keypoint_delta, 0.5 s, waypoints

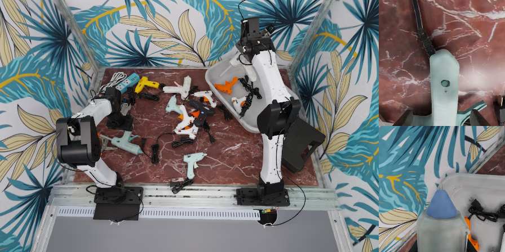R 250 635 742, 22 63 74, 67 46 -59, 40. L -321 873 475, 3 99 10, 99 -1 -15, 57. Camera 928, -1 87 49, 100 2 0

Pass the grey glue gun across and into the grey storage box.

R515614574523530469468493515 L504528502501501497492500498
